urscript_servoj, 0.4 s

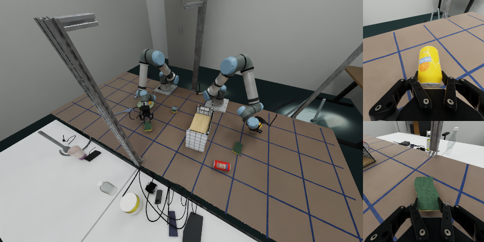R joints 86 -54 117 -193 -63 -31, 666 -161 46, 58 41 -71, 58 -82 0, 57. L joints -38 -114 -115 -52 129 -108, 265 802 63, -64 28 -72, 41 91 0, 67. Camera 1221 500 955, -60 -30 -74, -45 89 1
servoj([1.5007, -0.9405, 2.0457, -3.3624, -1.1064, -0.5377]) # right
rq_move(88) # right
servoj([-0.6680, -1.9958, -1.9998, -0.9055, 2.2601, -1.8805]) # left
rq_move(61) # left

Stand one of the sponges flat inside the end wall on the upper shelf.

servoj([1.5919, -0.9693, 1.9622, -3.2458, -1.2035, -0.7213]) # right
rq_move(206) # right
rq_move(178) # left
